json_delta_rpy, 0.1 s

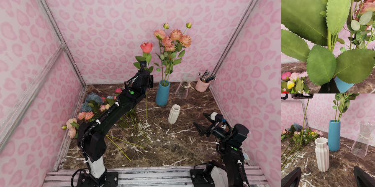R 251 -273 205, 78 61 -9, 62 -79 0, 91. L 474 25 346, 93 -23 -30, -22 -97 9, 1. Camera -96 71 876, 63 -1 -77, -3 -100 -1

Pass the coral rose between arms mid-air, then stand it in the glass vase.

{"right": {"position": {"x": 4.6, "y": 5.0, "z": 8.0}, "rotation": {"roll": 0.1, "pitch": -0.3, "yaw": 0.1}, "grip": 0.93}, "left": {"position": {"x": -5.6, "y": -9.1, "z": 8.0}, "rotation": {"roll": -0.6, "pitch": -1.6, "yaw": -3.3}, "grip": 0.00}}
